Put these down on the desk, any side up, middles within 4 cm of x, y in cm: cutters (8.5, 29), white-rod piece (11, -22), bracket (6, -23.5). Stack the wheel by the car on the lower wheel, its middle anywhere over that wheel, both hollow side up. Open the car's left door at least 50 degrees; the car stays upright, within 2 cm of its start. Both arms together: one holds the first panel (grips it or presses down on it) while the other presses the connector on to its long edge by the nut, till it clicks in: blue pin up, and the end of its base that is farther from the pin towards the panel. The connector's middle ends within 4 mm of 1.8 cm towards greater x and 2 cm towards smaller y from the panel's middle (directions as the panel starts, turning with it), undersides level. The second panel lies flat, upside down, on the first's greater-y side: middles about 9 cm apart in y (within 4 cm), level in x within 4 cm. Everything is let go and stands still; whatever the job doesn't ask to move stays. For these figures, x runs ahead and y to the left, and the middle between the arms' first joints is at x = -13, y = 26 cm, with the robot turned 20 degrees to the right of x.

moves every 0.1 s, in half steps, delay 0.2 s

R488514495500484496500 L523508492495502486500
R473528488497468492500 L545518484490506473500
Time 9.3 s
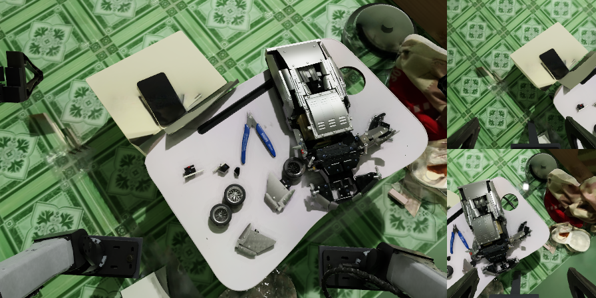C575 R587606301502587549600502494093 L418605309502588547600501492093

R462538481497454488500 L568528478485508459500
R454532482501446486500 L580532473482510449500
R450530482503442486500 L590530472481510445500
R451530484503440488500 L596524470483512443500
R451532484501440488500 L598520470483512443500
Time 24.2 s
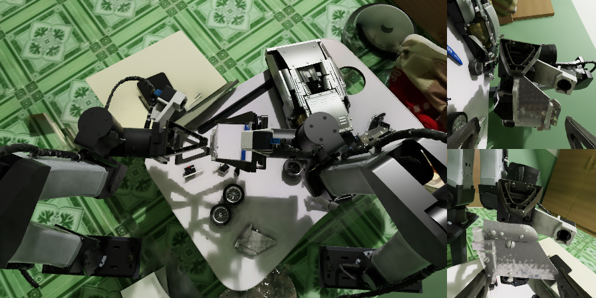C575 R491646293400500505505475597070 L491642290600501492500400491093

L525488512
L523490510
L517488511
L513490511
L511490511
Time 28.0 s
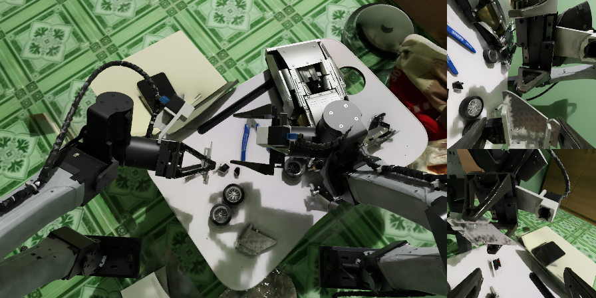C575 R500644293401512509506479598085 L492644280595530487525408471074

R510534503479512468500 L491556439513514555500
R512536501479512468500 L491554445515512555500
R510536497479512466500 L490552449515510555500
R507538493477512466495 L488550453517510555500
R507536493477512464495 L488546455517508555500
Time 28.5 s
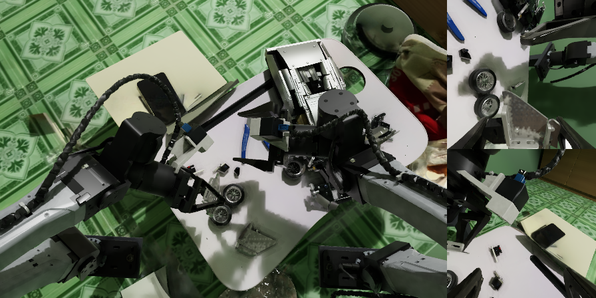C575 R502647295405529515512487599085 L494652266578559480547423458074

R507534493477512464492 L489544459518506553500
R509534493479514464492 L489548459517504555500
R509534491479514462492 L487552461515502557500
R509534491479514462492 L485552463517502557500
R509530493477516462492 L485550467519502557500
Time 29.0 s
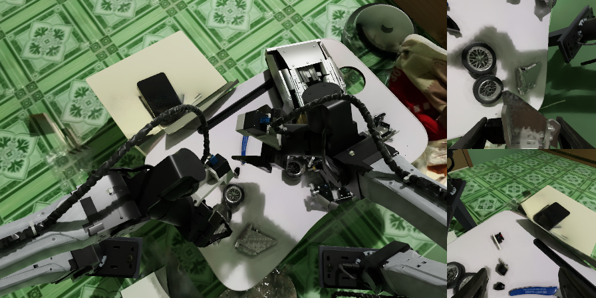C575 R502651294414549516517496599073 L495658254555581481560446442074

R509530493477516460492 L483550467519502557500
R509538491472518458492 L482554471519502557500
R509546489470518458492 L480556474521502554500
R511550485468520456492 L476560478521502556500
R511550483470520456492 L476562482523502556500
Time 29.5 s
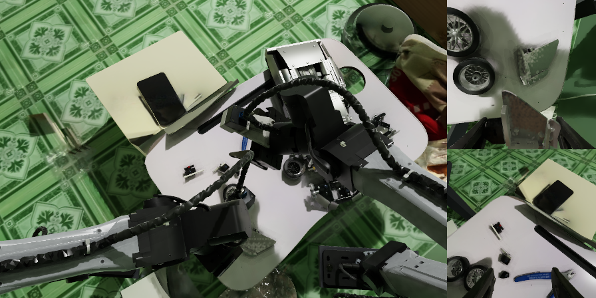C575 R501652294427567517523501597058 L497665244527596487566472430074

R509546483470520456492 L475560492518500543500
R507546483472522454492 L472558500513496531500
R507548483470522454492 L470550506508494521500
R506548479470522452495 L475548508505494516500
R508548479470522452500 L474540504503494514500
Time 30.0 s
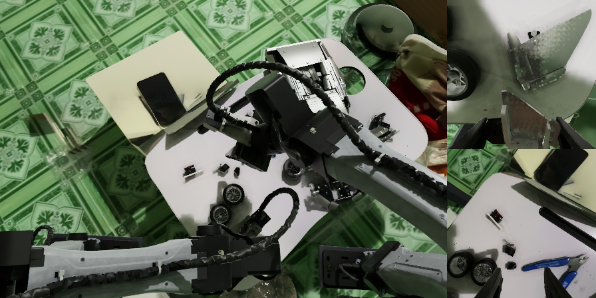C575 R499658292449585511534508594042 L498676240504600497566495425074

R510546475472522450500 L472532504503494514500
R510544473472522452500 L472526502503494514500
R514540473474520456500 L472524502503496514500
R516536475477518460500 L472524502501496514500
R518532476479516464500 L470524502501496514500
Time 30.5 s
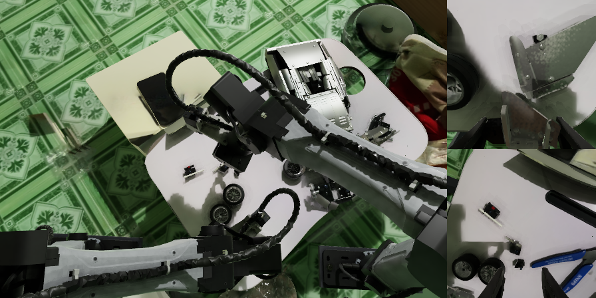C575 R496664291472596502546511588040 L498678240504600498567495425074

R516530477481516465500 L474520502501496512500
R514528475481514467500 L482512503501498508500
R512528475481514467500 L490504503
R514524479484510475500 L492502503
R518520480488508481500 L494500500
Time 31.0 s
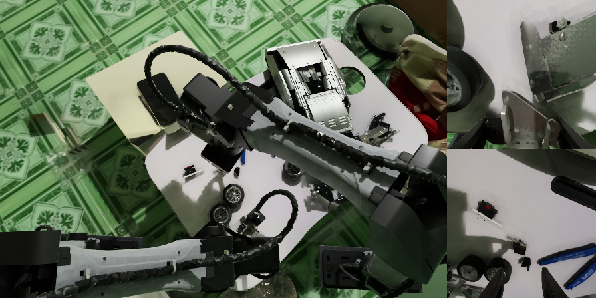C575 R495667289486599495554512584040 L495681240499600498568499426074

R523516482491504485500 L496500500
R519514484493504487500
R517512487493502489500
R515512489495502490500
R511512489495500490500
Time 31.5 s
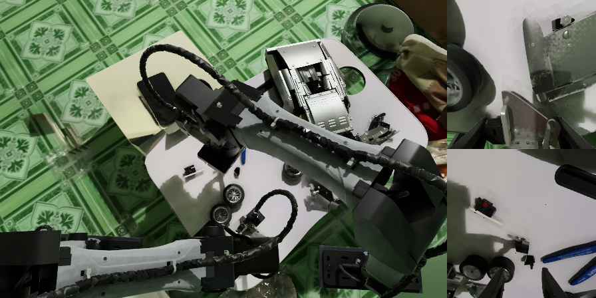C575 R496668288490599493556511582040 L495681240499600498568499426074

R507510493498500494500
R504508496
hold
hold
hold
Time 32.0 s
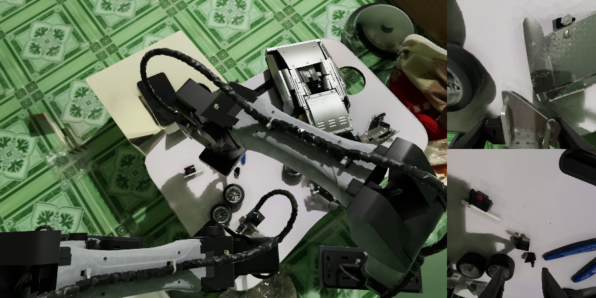C575 R497669287494599491557511581040 L495681240499600498568500426074

R500522498 L500500500500500500514
R498546496 L500500500500500500514
R498560494 L502500500500500500509
R496564494
R492550499 L500484500
R490534503 L500470500
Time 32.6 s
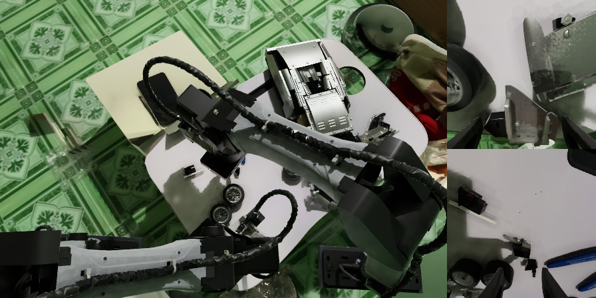C575 R497676285496599490557511581040 L495681240499600498568500426087

R492524503 L502466500
R496516502 L508458501
R498512500 L510456501501500494500
R500510498 L510458501501500494500
R502510498 L510462499501500494500
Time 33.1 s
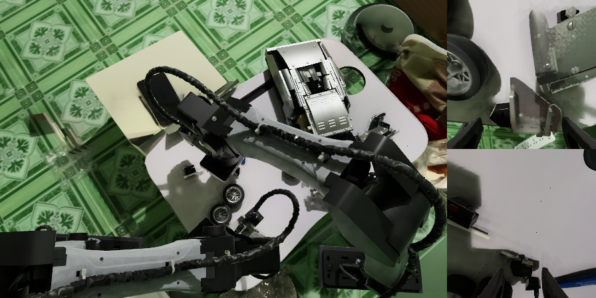C575 R496680286494599491557511581040 L493678240496600498568501426087

R502510498 L508464501501500494500
R502508498 L508464501500500494500
R500506498 L510464501500500494500
L512468501499500492500
L512474499499500492500
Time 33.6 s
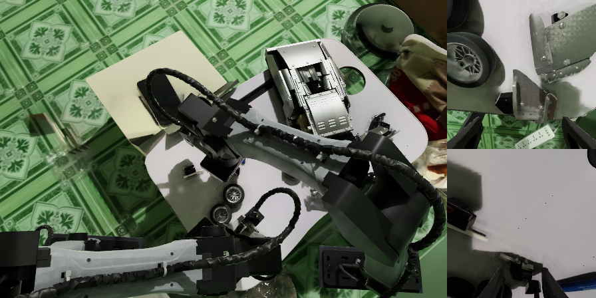C575 R496681286494599491557511581040 L493674240495600498568502426087

L510478499500500494500
L510480499500500494500
R502500500498502500460 L512482499499500492500
R502500500498502500460 L512482499501500492500
R502500500498502500479 L512484499501500492500
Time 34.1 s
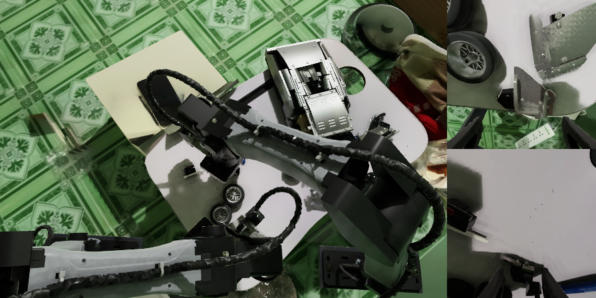C575 R496681286494599491557511581021 L493673240495600498568502426087

R502500500500502498479 L510488499
R502500500500502498479 L506496501
hold
hold
hold
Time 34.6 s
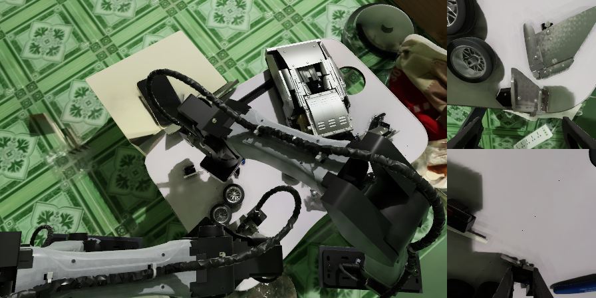C575 R496681286494599491558511581021 L495671240499600498568500426087

hold
R502474500
R502448500
R510422503
R517402511
R525390510504498506490
R542390517505498508490
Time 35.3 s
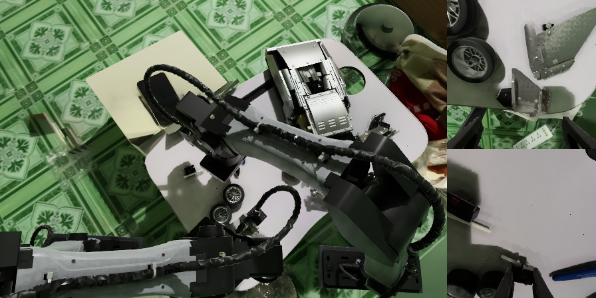C575 R497677285497599489558511580021 L495671240499600499568500427087

R554398522505496508490
R564410521504494506490
R572424522504494504490 L511498515503504494500
R576432522504492506490 L523494530507508487500
R580438521504492506490 L536492541510514481500
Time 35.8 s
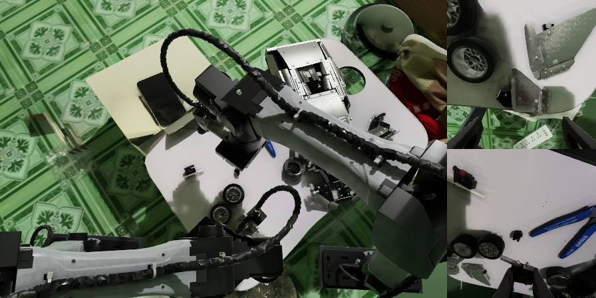C575 R508662289496599489561511579021 L495671240499600499568500427087

R586448521504490504490 L547490554514518475500
R590458517504490502490 L555488562516520471500
R590464515502488502490 L559488563517522468500
R590470515504488504490 L559490563519524466500
R588472517504488504490 L559492563519526466500
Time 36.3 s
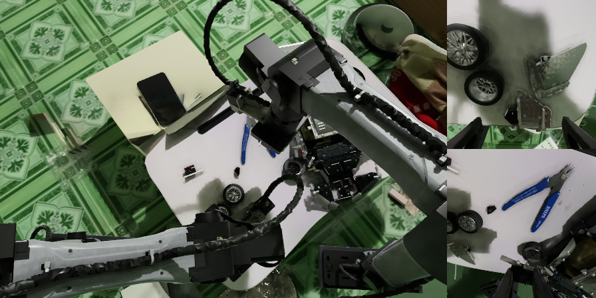C575 R525655294495599489562512578021 L501669249510599505563498422087

R588474517504488504490 L559492563519526466500
R586476517506488503490 L564492565519526466479
R588480517506488503490 L565492563521526464479
R588482515506486501490 L567492563521526464489
R588482517506486501490 L567494561521526466500
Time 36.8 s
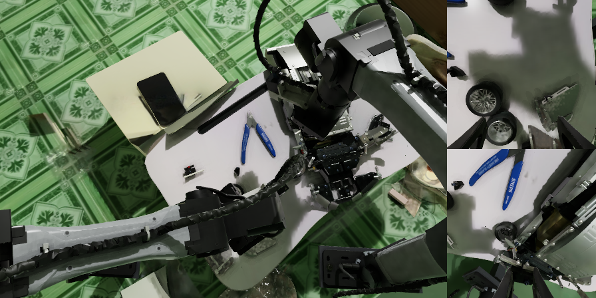C575 R543653300494599489562512577021 L510669261528595513553495416067

R586482517504486502490 L569494562521526464500
R586482517504486502490 L571500558519528466500
R586482519504486502490 L569504556517528466500
R584482523506486501490 L571500556519528464500
R583484527506488501490 L571494554519528464500
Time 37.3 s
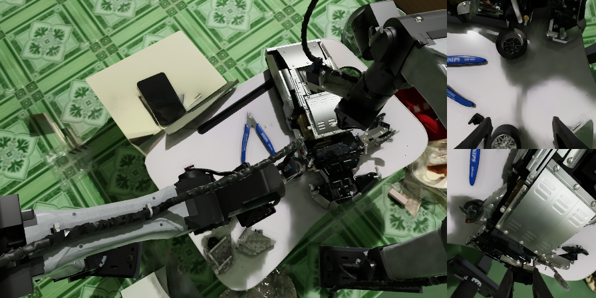C575 R561653303494599489562513577021 L519668274545587520544498410067

R583490527504488502490 L562492545517526466500
R583492527504488502490 L557490535516524471500
R584492525502486500490 L550490528514522473500
R584492525504486500490 L538492517510518479500
R584494523502486500490 L527494510507514485500
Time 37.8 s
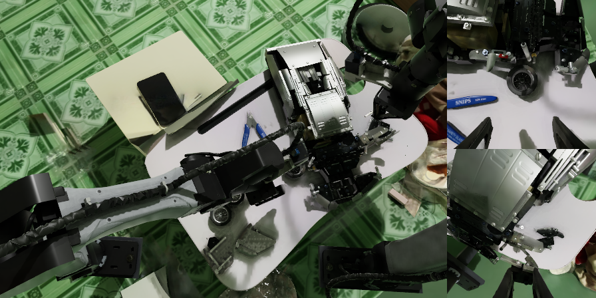C575 R579653309493599490562512578021 L527668282559578521534500406067

R584496521502488500490 L520494504505510488500
R580508521502488500490 L516496501503508490500
R578518522502488502490 L514498501503508492500
R572526520502488502490 L512500501501508492500
R558542521504490500490 L510502501501506494500
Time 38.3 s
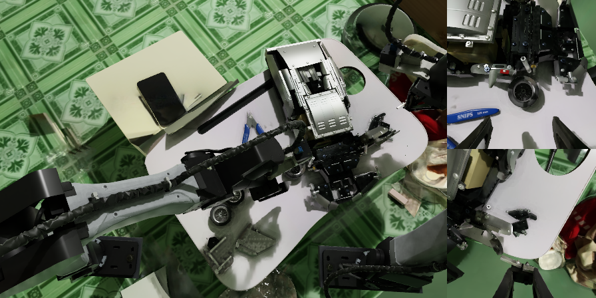C575 R596655313493599489561513578021 L530667283563575521531500405067

R544558520506490500490 L506504501
R534566521508490497490
R521550514506492500490
R513548513506492500490
R511542513508494497490
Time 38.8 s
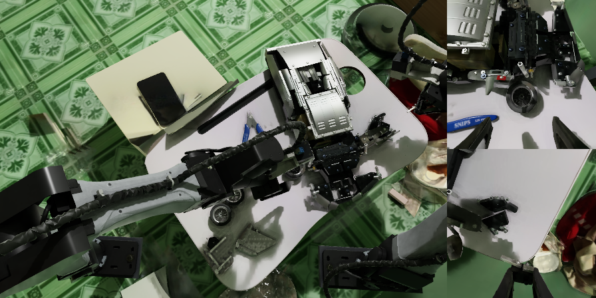C575 R604667315493599488559514579021 L531668284566573520529500404067

R509546507506494500490
R509538507504496500490
R509532507506496500490
R507524507506496500490
R504522506504496500490
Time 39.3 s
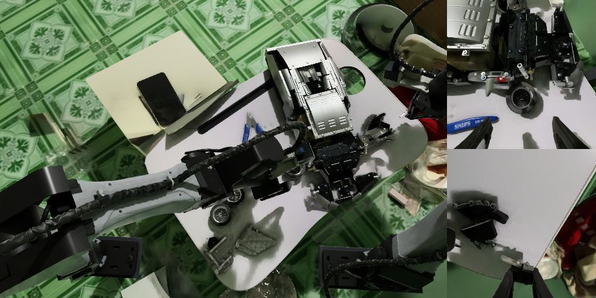C575 R605675316493599489559513580021 L531668284566573520528500404066

R504520506
R504520504
R502520500
R502520500
R502514500
